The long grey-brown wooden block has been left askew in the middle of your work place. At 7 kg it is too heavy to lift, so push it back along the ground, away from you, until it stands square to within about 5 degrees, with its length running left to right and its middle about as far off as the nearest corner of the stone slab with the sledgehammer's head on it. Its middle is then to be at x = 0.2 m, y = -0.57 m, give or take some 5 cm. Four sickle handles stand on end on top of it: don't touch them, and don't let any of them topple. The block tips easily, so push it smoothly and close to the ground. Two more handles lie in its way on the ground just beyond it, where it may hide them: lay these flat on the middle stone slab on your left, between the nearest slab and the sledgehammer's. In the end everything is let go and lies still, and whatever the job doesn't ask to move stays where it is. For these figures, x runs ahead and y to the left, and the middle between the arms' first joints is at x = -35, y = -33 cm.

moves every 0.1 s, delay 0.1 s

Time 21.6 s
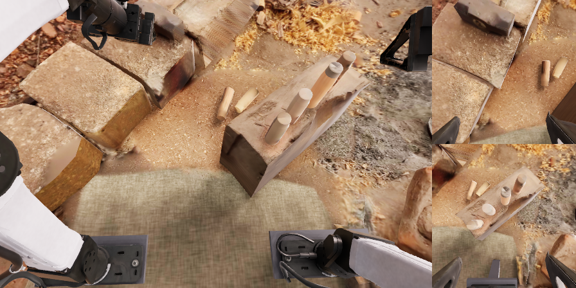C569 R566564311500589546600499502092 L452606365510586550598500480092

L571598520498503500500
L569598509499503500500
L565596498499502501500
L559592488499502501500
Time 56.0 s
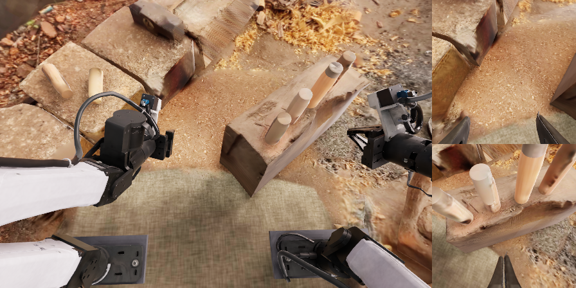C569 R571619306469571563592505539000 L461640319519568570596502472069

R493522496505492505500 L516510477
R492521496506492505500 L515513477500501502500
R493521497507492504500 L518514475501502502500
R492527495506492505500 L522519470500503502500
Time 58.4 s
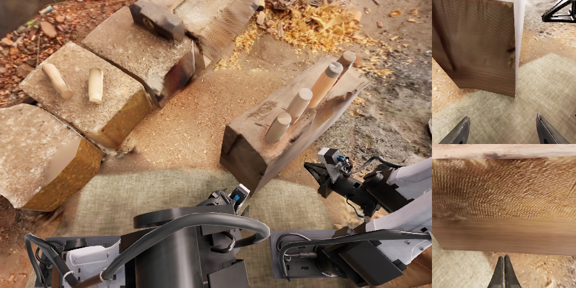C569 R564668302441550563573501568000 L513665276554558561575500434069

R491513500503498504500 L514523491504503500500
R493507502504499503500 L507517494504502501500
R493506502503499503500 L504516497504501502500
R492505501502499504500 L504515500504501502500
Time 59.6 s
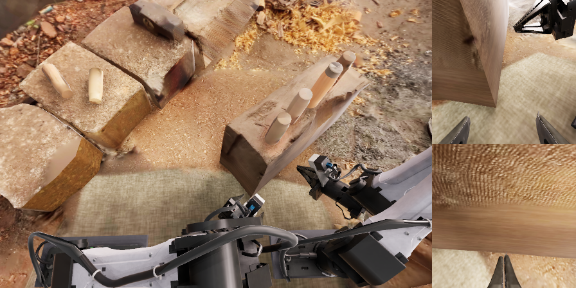C569 R562678302441548564573498569000 L525675274561552559570498429069

R494498500500499505500 L495509499502500503500
R494498501501499504500 L495509499502500503500
R495498501501500504500 L494509500502500503500
R494497500501500504500 L493509500501500503500
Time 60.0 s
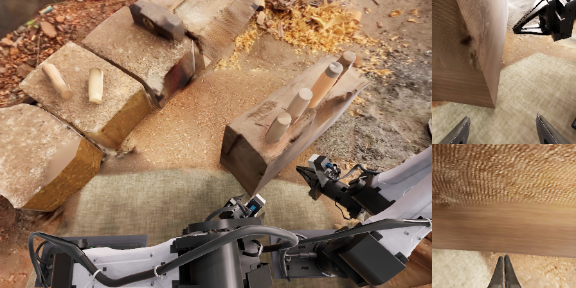C569 R562678302440548564573498569000 L525675274562552559570499429069

R495498499500500504500 L494507500
R496498499 L497503500
R498499500 L498501500
hold
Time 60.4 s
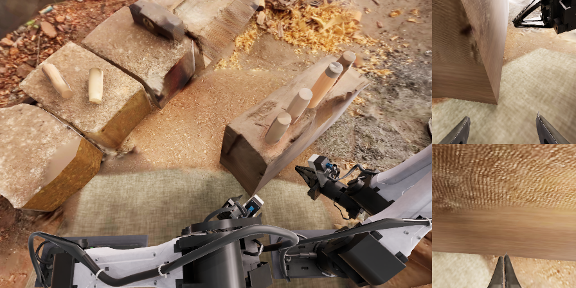C569 R561677302439546565573500569000 L524677274561553559570501428069

hold
hold
hold
R496506497501500501500 L506505504502498499460
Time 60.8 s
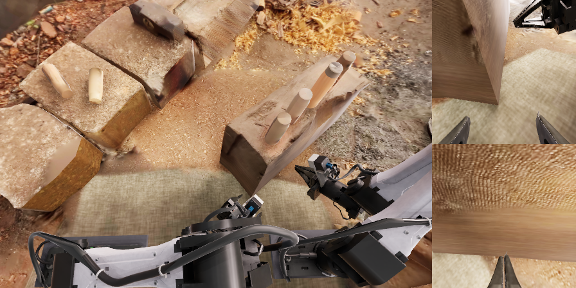C569 R561677302439545565573500569000 L524677274560553560570501429069

R492512495503500502500 L512510508504496497460
R487518494505500504500 L519516515507494495460
R486519495506500506500 L522518520508492494469
R489512497504499505500 L514513516506494497482
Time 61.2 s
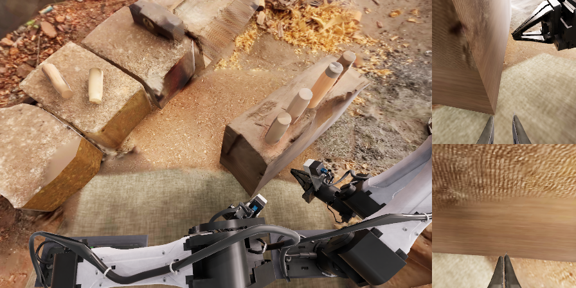C569 R558682300438542566573500569000 L529681276560547564573501431009

R491508499503500505500 L511510517506494497500
R493506503505500503500 L512508519506494496500
R492507501503500504500 L511510521505494496500
R493504500500500504500 L505506517504495499500
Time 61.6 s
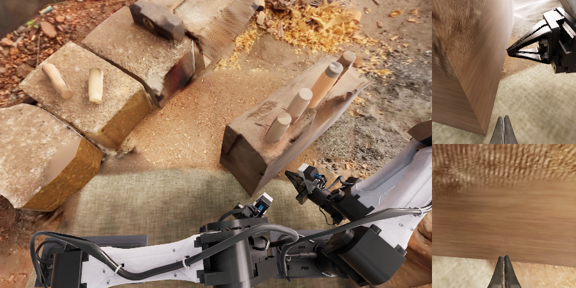C569 R554687300436536568572498569000 L535686280560540570576501435000

R496502502501500503500 L504504515503495499500
R496503503 L505503514503496498500
R495504502501501502500 L504505514503496499500
R495503501500501503500 L501506514502496500500
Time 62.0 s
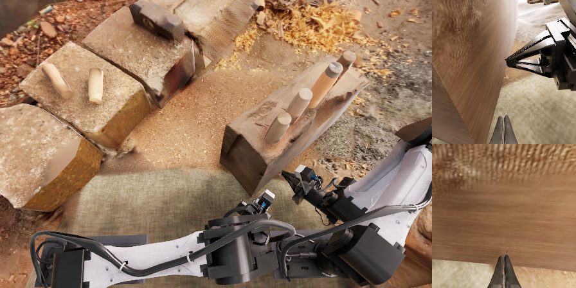C569 R553688300435534568572497570000 L537687284558535573578501438000

R497502500498501504500 L501503511502497500500
R498502502499501503500 L501503511
R499502504 L501504511501498499500
R496503502 L502504512501497499500
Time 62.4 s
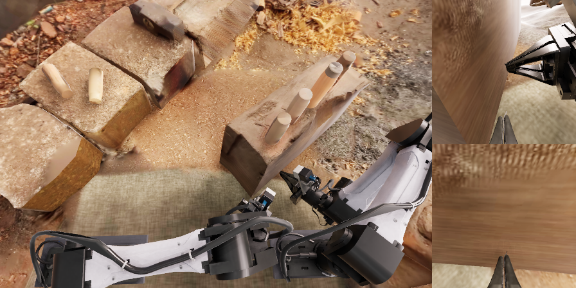C569 R551689301435532569572498569000 L538689286557533575579502439000

R497502501 L502503511501497499500
R499501501 L501501508
R501501502 L499502507
R502500502 L498502506
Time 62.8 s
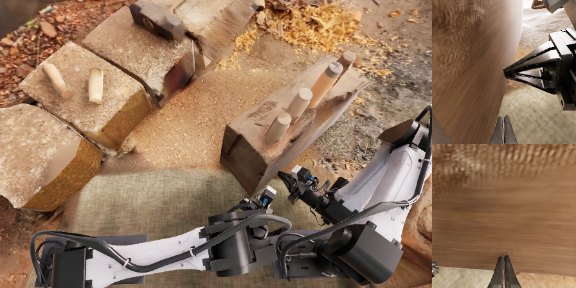C569 R550689301434531569572500569000 L539689287556532577580501441000

R501501501 L498502506
R502501501 L498502506
R502501501 L498502505
R501500501 L498502504
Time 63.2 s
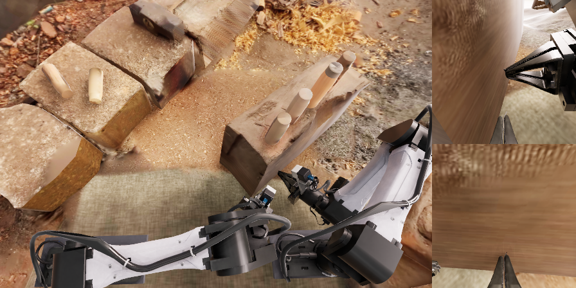C569 R550689301434531569572501569000 L539689288556531577581501441000

L499501502
hold
hold
hold
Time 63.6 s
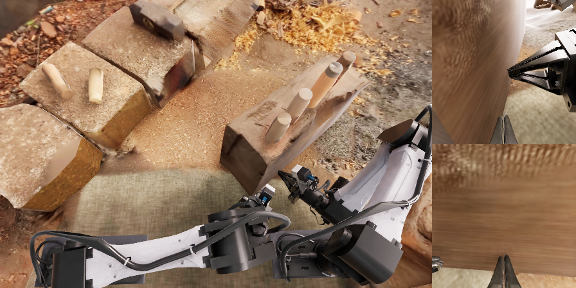C569 R550689301434531569572500569000 L539689289555532577581501442000

hold
R499500502 L499500502
R497500504 L497500504
R494501503 L495500506
R491502503497500503500 L494500505
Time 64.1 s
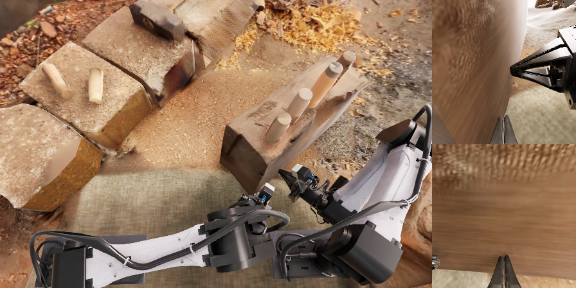C569 R551689302436531570573497568000 L538689290554532578582502443000

R490499501498497504500 L494500504501500500500
R489497499499495506500 L491501504501498501500
R482485491504491512500 L481498512504489502500
R475474484508488518500 L472495520507481502500
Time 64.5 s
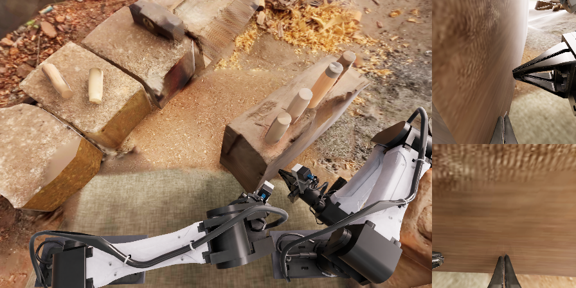C569 R551689302437531571575499566000 L538689291554531578582501442000

R469469486510484518500 L460493529508476503500
R469467491514482515500 L448490537508472504500
R470470496514481513500 L445490540507472504500
R470471498514479513500 L442490542506472505500
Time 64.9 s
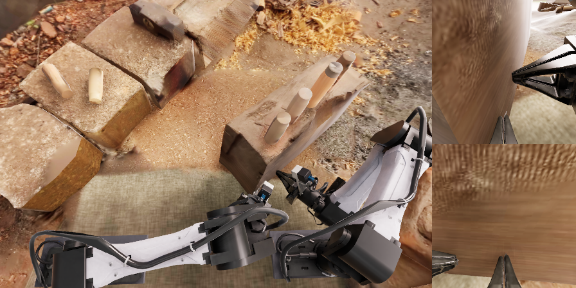C569 R547687301431525568571502571000 L537688292552529580584502445000

R473475501511480512500 L446486543505472502500
R500500500500500500500 L500500500500500500500
L500500500
R499497500 L496500502
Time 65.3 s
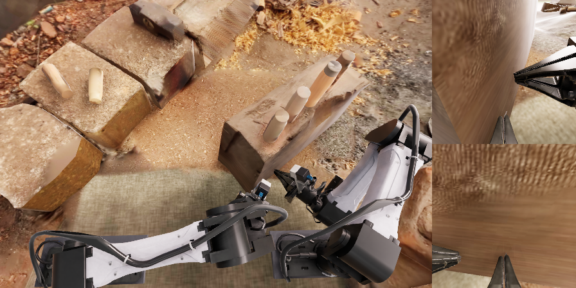C569 R546686301430524567569501572000 L536688293550530581585502447000

R500497501 L496500503
R501498502500499499500 L492501505499499502500
R502498504499499496500 L488501507497499503500
R494487500504495501500 L476498517500492503500
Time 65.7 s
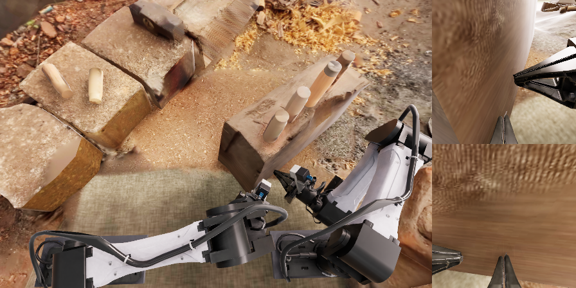C569 R546687301429524567569504572000 L536688293551530581584502446000

R487475497509491506500 L465493527503483503500
R487476495508492508500 L464492528505481503500
R485475498510489508500 L453488537506476503500
R481473499511486510500 L441485546507470504500
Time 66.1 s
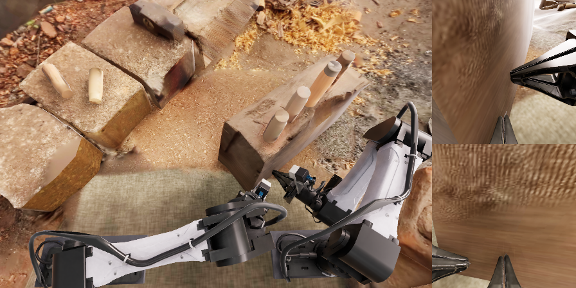C569 R544685300427521565566503575000 L536689293552531580583502445000

R481475499510486509500 L442486545507471504500
R500500500500500500500 L500500500500500500500
R500500500500500500500
R503500495 L498500501
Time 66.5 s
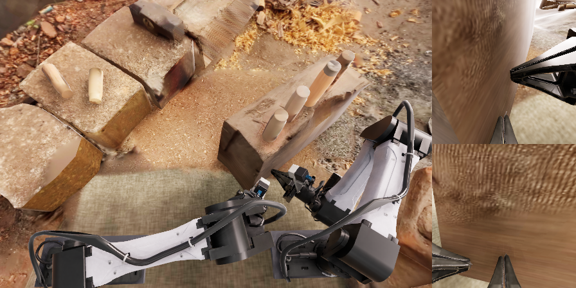C569 R543684301425520563565502576000 L535689293552532579583501445000

R503499496 L497500502
R506496502507500496500 L497500502
R508493507508500495500 L497500502
R507493507506500497500 L497500502
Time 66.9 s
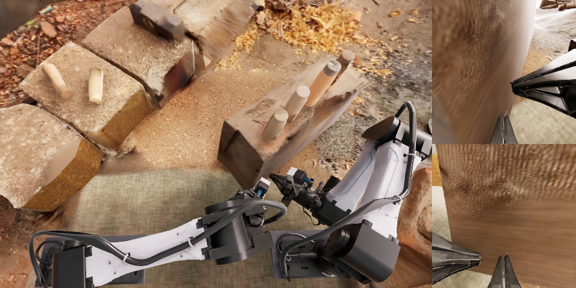C569 R541685298424522562564507576000 L535689293552532579583501445000

R507493507506501498500 L497500502
R507493506505501498500 L497500502
R505495504 L497500501
R502496502 L497500501
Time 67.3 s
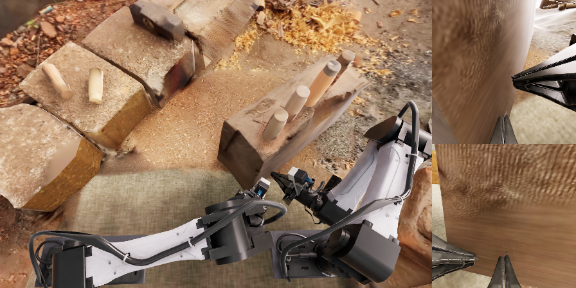C569 R543684299425521563565502576000 L535689293552532579583501445000

R500497501 L497500502
L497500501
L497500501
L497501501
